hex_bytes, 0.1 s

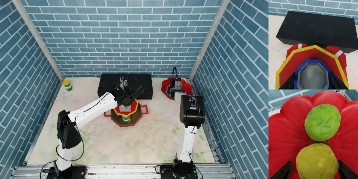R 326 840 674, 24 70 67, 93 3 -36, 79. L -52 650 503, -12 68 73, 98 -1 17, 55. Camera 890, 1 77 64, 100 -1 0

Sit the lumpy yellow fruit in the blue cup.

80080080080080080020180080080080080080086C
